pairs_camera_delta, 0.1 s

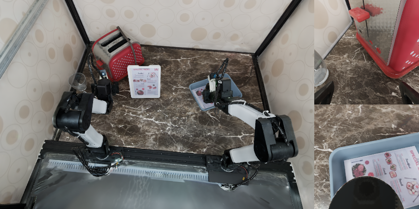R 277 -65 958, -11 -26 96, 99 -14 7, 48. L -293 -120 991, -28 -56 78, 96 -11 26, 93. Camera 897, 1 -46 -89

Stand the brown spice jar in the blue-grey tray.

R: position x=-3 y=-19 z=-14 rotation rx=+5.5 ry=-1.6 rz=-0.8 grip=-42 | L: position x=+0 y=+0 z=+0
